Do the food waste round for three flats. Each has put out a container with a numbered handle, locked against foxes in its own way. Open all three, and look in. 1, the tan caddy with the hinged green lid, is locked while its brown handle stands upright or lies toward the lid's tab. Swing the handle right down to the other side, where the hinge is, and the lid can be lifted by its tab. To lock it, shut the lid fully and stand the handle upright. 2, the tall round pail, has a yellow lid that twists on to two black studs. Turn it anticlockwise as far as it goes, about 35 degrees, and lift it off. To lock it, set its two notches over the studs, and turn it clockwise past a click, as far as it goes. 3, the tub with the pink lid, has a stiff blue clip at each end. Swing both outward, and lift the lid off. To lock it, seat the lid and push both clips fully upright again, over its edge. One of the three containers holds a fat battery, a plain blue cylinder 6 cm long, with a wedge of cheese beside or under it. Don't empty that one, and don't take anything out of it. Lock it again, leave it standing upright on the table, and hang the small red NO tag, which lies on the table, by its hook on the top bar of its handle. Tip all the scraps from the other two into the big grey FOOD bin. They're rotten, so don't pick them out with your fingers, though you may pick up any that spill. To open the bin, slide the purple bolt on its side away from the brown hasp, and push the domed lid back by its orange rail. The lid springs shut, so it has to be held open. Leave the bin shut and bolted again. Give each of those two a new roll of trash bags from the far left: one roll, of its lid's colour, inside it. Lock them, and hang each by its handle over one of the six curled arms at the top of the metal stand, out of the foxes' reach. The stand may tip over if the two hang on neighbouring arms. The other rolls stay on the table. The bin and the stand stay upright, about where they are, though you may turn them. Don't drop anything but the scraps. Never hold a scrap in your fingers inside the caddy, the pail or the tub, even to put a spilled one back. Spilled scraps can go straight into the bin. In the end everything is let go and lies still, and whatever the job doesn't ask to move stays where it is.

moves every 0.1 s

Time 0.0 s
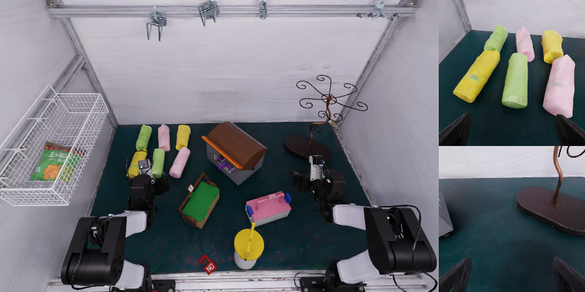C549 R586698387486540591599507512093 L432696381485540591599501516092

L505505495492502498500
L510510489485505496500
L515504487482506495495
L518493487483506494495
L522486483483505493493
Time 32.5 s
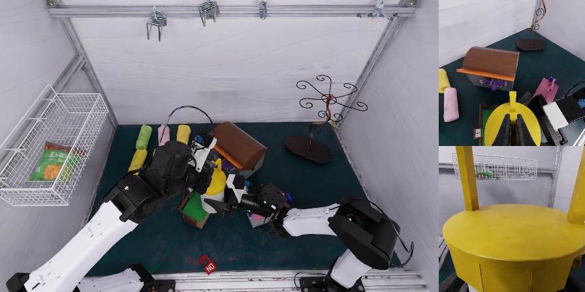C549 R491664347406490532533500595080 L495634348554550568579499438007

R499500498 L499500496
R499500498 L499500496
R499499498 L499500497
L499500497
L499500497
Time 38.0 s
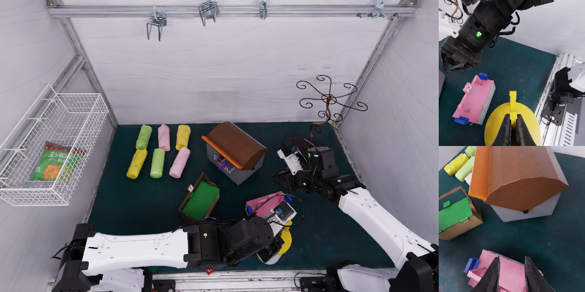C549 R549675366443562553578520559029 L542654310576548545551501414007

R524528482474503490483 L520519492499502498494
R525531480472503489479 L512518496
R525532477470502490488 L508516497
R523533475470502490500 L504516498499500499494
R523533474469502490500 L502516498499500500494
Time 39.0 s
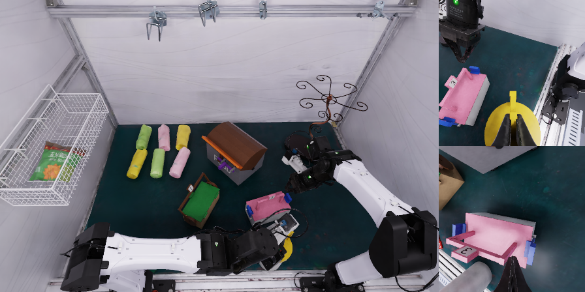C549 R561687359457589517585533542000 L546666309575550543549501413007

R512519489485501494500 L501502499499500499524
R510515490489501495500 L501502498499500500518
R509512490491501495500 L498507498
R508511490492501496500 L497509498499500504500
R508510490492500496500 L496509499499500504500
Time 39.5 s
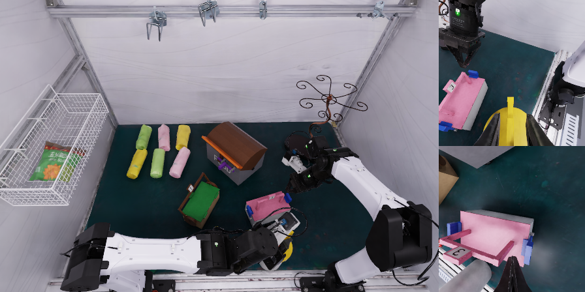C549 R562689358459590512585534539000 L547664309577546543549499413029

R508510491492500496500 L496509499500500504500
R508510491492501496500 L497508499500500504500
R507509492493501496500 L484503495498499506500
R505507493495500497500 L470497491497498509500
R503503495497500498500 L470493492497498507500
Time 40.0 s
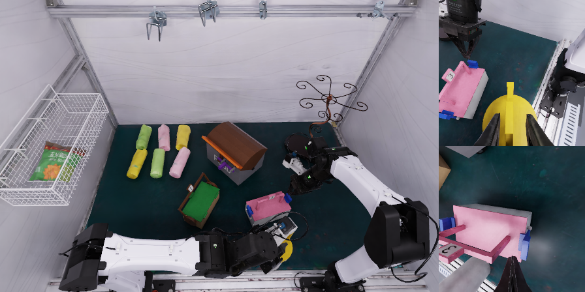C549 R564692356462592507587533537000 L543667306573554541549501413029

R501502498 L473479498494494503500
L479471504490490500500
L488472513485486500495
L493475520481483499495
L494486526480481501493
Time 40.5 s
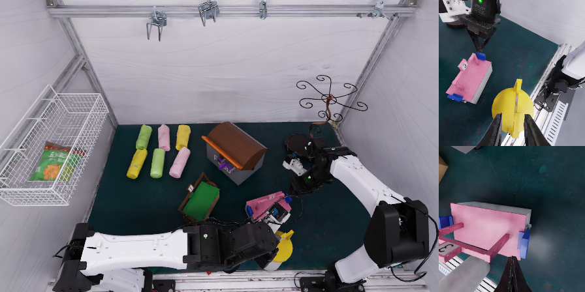C549 R564692356463593505587533537000 L538659307569559541557491418025

L493498526479481503500
L490506523479481504493
L488507522479481503495
L487508522480481502493
L487510522481481502500
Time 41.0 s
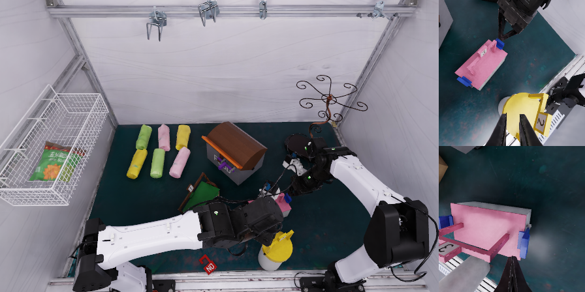C549 R564692356463593505587533537000 L535661319555573541577475442014

L487513521481481502494
L488515520482481501500
L490517520482480500500
L492518521483480499500
L494519521483479498491
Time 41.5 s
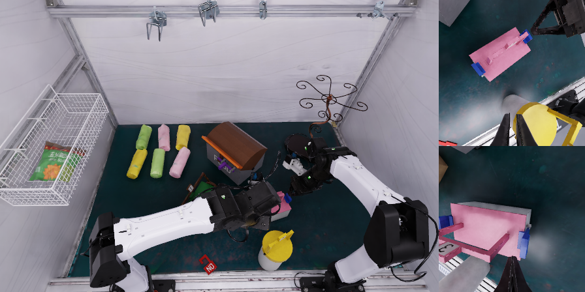C549 R564692356463593505587533537000 L531670327543583536589467469004

L495521522484479498491
L496523522484478497500
L498524523485478497500
L500523523487479496500
L502520522489482496500
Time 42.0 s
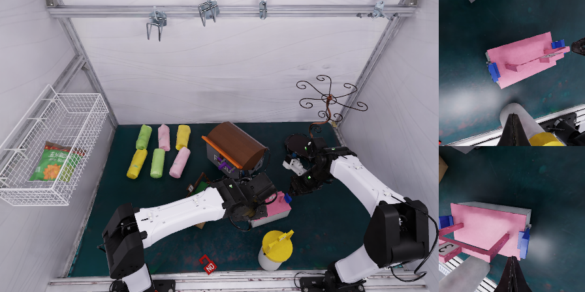C549 R564692356463593505587533537000 L529680335534589530594465498000

L504513518492486495500
L504510516494488496500
L504507515495490496500
L503507514496491497500
L503505514497492497500
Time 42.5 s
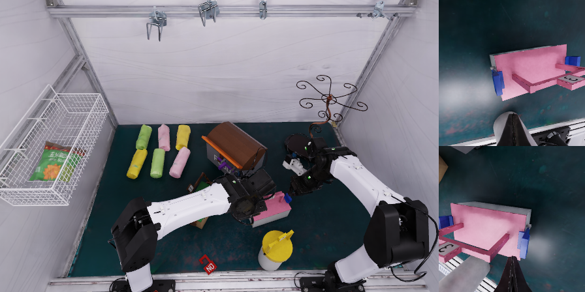C549 R564692356463593505587533537000 L529687339532591527592464515000

L503501511498494497500
L502501511499496498500
L501501511499497499500
L500503512499497499500
L500503511
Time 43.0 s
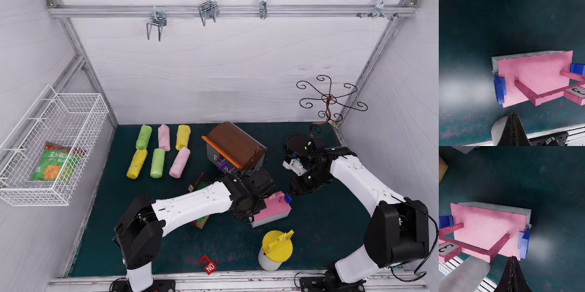C549 R564692356463593505587533537000 L529690341530592526591464520000

L501500510
L501498508
L501499506
L500499506
L500499506
L500499506
L500499505
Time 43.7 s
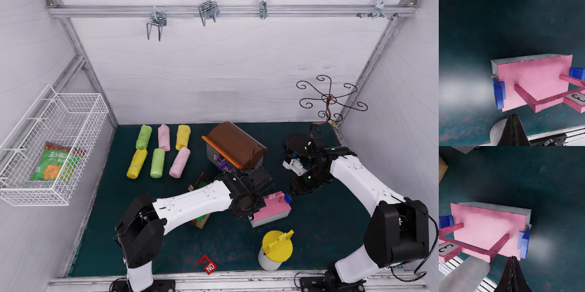C549 R564692356463593505587533537000 L529690343531591526591463522000

L501497503
L502497502
L502497501
hold
hold
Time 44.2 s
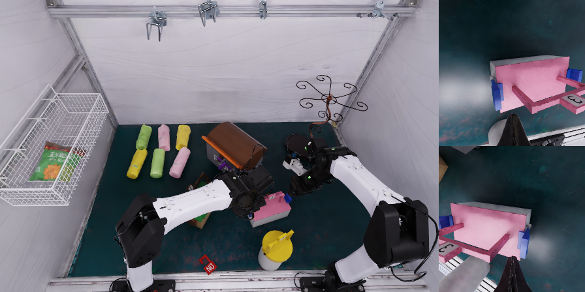C549 R564692356463593505587533537000 L529690344531591527590463522000

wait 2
R496506504502501501500 L504506503
R493512508504501501500 L509512507502499499500
R492517507503501502500 L510517508
R492522503 L508518508
R493522497498500501500 L503519505500499501500
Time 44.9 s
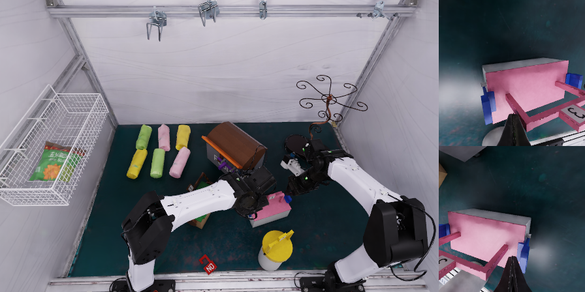C549 R562696358461592509587533537000 L533693346533590528589461522000

R494521493497500500500 L498521502
R496515492 L496518500499499503500
R498510493 L496514499
R503508496499500499514 L493510498500500502514
R507509497499499499512 L490509498500500501512
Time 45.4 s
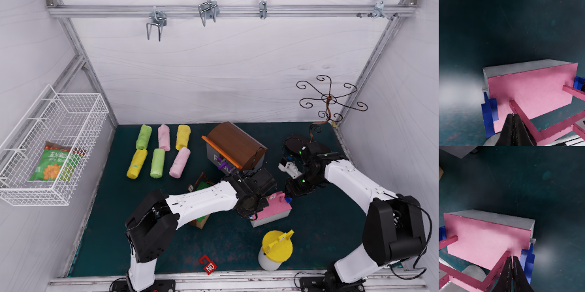C549 R561699358461592508587534537008 L533697346532591527590462522007

R510510497498499499522 L488510497500500501522
R510511497498498499512 L489506497501500500512
R510512496498499499520 L487507495500500501520
R509512496497499499513 L487507495500500502514
R508512495497499499508 L489505496500500501508
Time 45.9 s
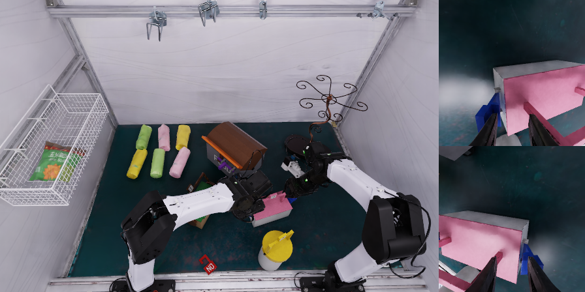C549 R564699359461591509587534536036 L530699346531591527590462523035

R504510493497498499500 L492505497
R504510493497498499500 L492505497
R504510493497498498500 L492505497
R509498486495497498492 L484496491499501504492
R514487478492497497492 L477486485497501506492
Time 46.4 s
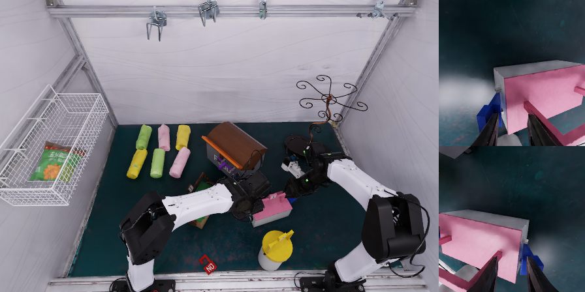C549 R565700358460591507586535536031 L529699345531591527590462523031

R517476481494495498495 L477472486500502504495
R517467487498494498500 L481459490503504500500
R511472490502490499500 L473462500506506500500
R506481489504486499500 L466469510507507501500
R502488488504485499500 L463480514506507503500
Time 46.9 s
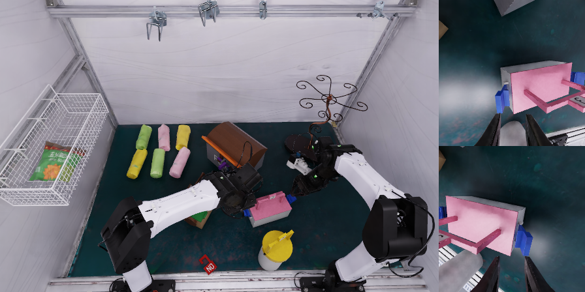C549 R569692356461592502583534543029 L521687346533589531590461519028

R501487489505483500500 L460488512506507505500
R500484491506482500500 L460490509505507505500
R499482490506481501500 L459487509506507504500
R499482489506480501500 L458483511507506503500
R498482488506478502500 L458482511507506503500
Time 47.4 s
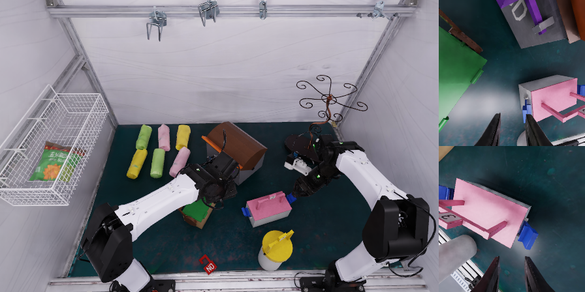C549 R569689355461592500572531562029 L505683354530588536592463514028

R497484489505480502500 L466486507506505503500
R496483490506478503500 L470489505505506503500
R495483490507476504500 L473491503504506504500
R493483492508474504500 L483494504504511505500
R492484493509473505500 L493496505504516506500
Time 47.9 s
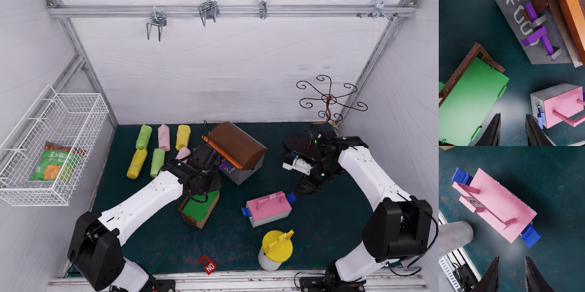C549 R568683355458591499552525582029 L494679359529587541593465508028

R490486495509473505504 L501497507505522508492
R489488497509473505500 L504497511506525509492
R486490498510472505500 L504497517507527509490
R484491498510472505500 L503497519507529510494
R482493496510473505500 L503497519508529510491
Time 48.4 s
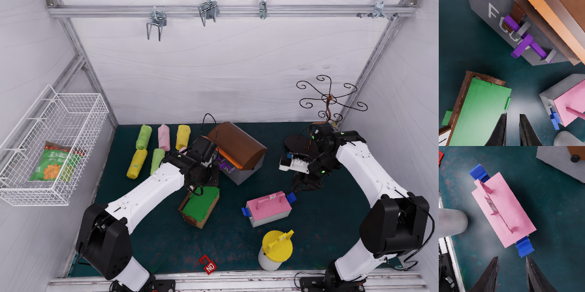C549 R564680356455589498523514596032 L494679366530587539595475481014

R481493495509473505500 L504496519508529509494
R479495494509473505500 L504497518508529509495
R478495495509473504500 L503497519508529509500
R478496493508474504500 L503498520508529509493
R479496493508476504500 L503498519508529508495
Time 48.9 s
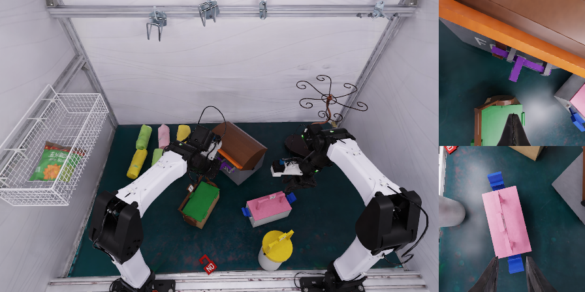C549 R556679356453588494490502600032 L495679375532587537586488451000

R482497492506479504500 L503498518507527507500
R484498492505482503500 L503498515506523506500
R488498493503487503500 L504498510505519505500
R490497494501491502500 L504498507504516504500
R492497495500494502500 L503498505503513503500
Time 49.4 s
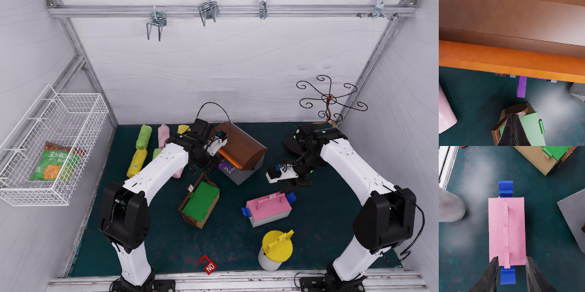C549 R551679355453588490473496596032 L495680381534587535574498433000

R493497495500495501500 L502498507503512502500
R494498494499497501500 L502498505502509501500
R496497494 L502499505501507500500
R497497495 L503498506501504500500
R498497495 L503498505500503499500
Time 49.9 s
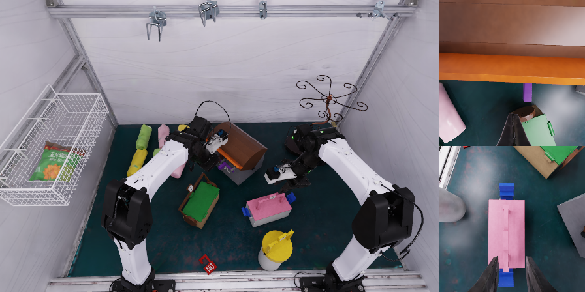C549 R550679355453588490470495595032 L494680384535587535569502428000

R498497495 L503498503
R498497495 L503498501
R498497495 L503498500
R498498496 L504498499
R499498496 L503498499
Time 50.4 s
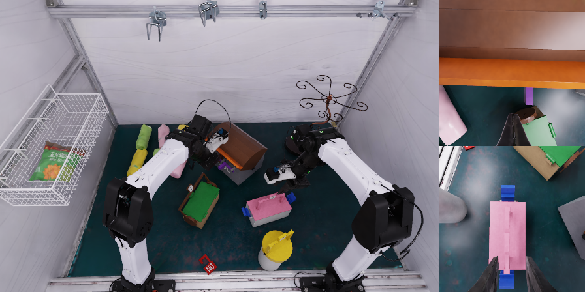C549 R549679354452587489470496595032 L495679384535587535568501427000

R500498498 L502499499
R501498499
R501499499
hold
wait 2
R495508503501501501500 L504506505502499500500
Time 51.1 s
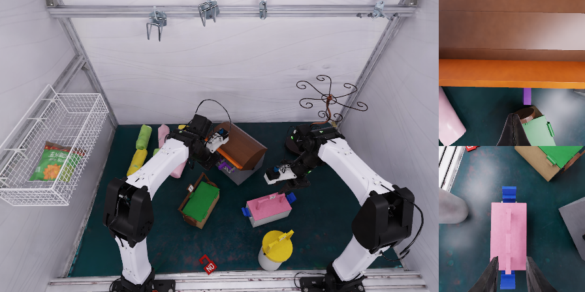C549 R549678354452587488469496595032 L495679384536587534568501426000

R490517506503502502500 L508511511503499499500
R487523505503502502494 L510517513
R486524504502502502494 L510521512
R489519501501502501492 L509522508
R492517496500501500500 L509521506500498500500
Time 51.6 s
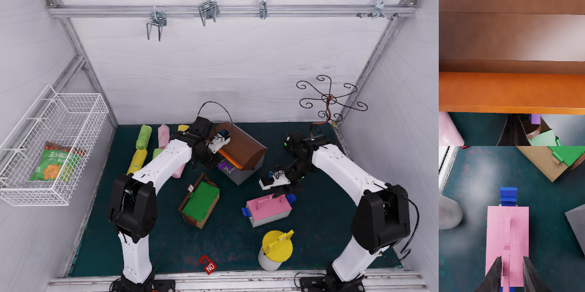C549 R545687353452587487469497595024 L497684388537586535568501426000

R495511496 L511515498
R497506499 L512510491499498501500
R499501502 L513506486
L512503485
L510503485
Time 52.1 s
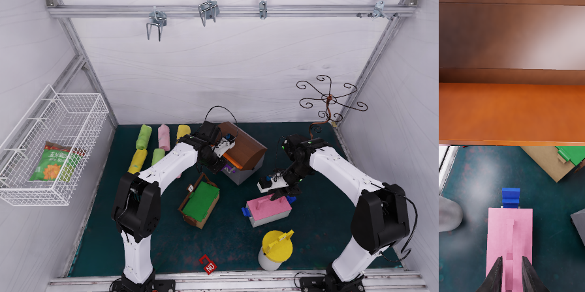C549 R544689352452587486468497595022 L501688386536587534568500426000

L511500484
R500501500500502500478 L511496484
R500501501500502500478 L511493485
R500501501500501500492 L510490487503500498500
R500500501500500500492 L509490487503500498500
